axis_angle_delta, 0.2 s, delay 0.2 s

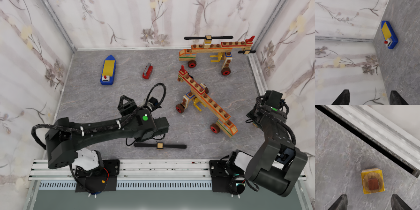R 215 -457 71, 27 -39 -88, -81 -58 1, 57. L 229 159 230, 87 43 -25, -17 -22 -96, 49. Camera -127 9 879, 47 2 -88, 1 -100 -2

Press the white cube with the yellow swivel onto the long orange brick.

right position: -0.2 -0.5 -0.4; rotation: -0.67 -0.36 -0.65 2.3; gripper: 5.7
left position: 0.0 0.0 0.0; rotation: 0.71 -0.60 0.36 0.1; gripper: 4.9
